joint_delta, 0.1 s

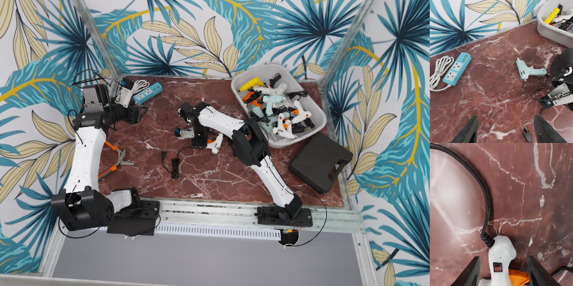R joints 49 140 120 -68 1 -37, 313 59 26, 1 2 -100, 100 -6 1, 51. L joints 11 64 62 -40 29 23, 326 282 273, 73 -36 -59, -44 -90 1, 57. Camera -188 -31 951, 48 2 -88, 5 -100 0

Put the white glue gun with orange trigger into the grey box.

R501511493500501501499 L500500500500500500501
